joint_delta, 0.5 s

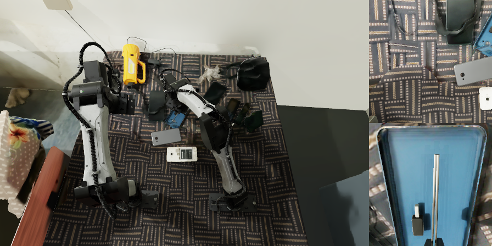R joints 33 132 114 -62 8 59, 426 40 68, 23 -2 -97, -44 -89 -8, 3. L joints 13 77 98 -84 7 11, 274 250 312, 46 -2 -89, 0 -100 2, 94. Camera -132 13 932, 49 0 -87, 4 -100 2

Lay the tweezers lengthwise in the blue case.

R493524486515496494497
